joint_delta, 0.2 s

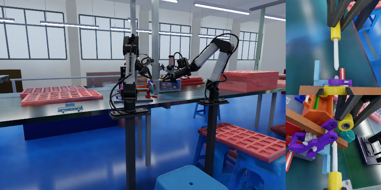R joints 27 73 27 21 -26 -54, 287 -81 151, 53 76 -37, 74 -21 64, 13. L joints -26 119 107 -72 46 75, 323 16 172, -26 -67 -69, -96 27 10, 21. Camera -882 649 288, 89 -42 -18, -43 -90 0

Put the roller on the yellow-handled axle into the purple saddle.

R501500497499501500487 L501496502493497498479
